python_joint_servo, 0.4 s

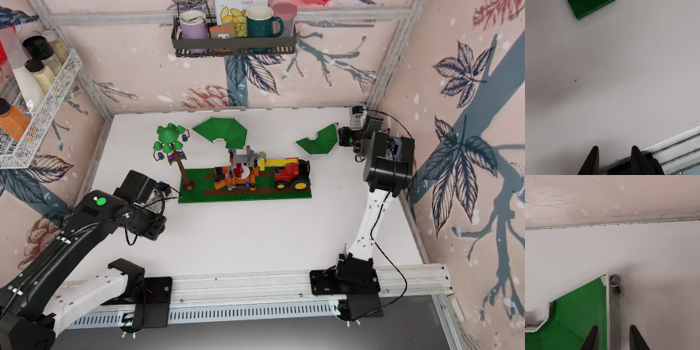R joints -17 125 74 18 -25 -6, 555 -401 60, 84 19 -51, 12 -98 -17, 25. L joints -25 49 43 -69 0 1, 147 233 132, 24 -11 -97, -44 -90 0, 26. Camera -193 -48 893, 55 -3 -83, -4 -100 0
right.servo_j([-0.301, 2.183, 1.286, 0.308, -0.440, -0.099])
right.gripper.move(0.025)
left.servo_j([-0.441, 0.860, 0.759, -1.199, 0.007, 0.015])
left.gripper.move(0.026)

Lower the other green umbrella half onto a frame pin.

right.servo_j([-0.288, 2.234, 1.326, 0.320, -0.442, -0.100])
left.gripper.move(0.027)
